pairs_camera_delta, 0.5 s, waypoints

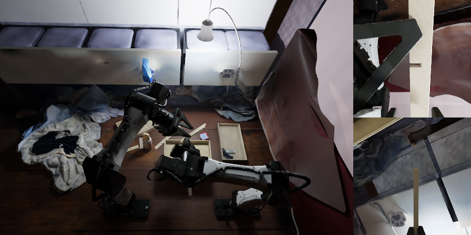R 40 95 769, 8 -59 81, -89 -41 -21, 3. L 47 54 708, 84 45 31, 28 -84 46, 32. Camera 943, 2 -56 -83

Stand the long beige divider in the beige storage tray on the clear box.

R: position x=-22 y=+30 z=+28 rotation rx=-23.3 ry=-15.7 rz=+11.8 grip=-3 | L: position x=-103 y=-44 z=+99 rotation rx=+8.4 ry=-27.7 rz=-3.1 grip=+1
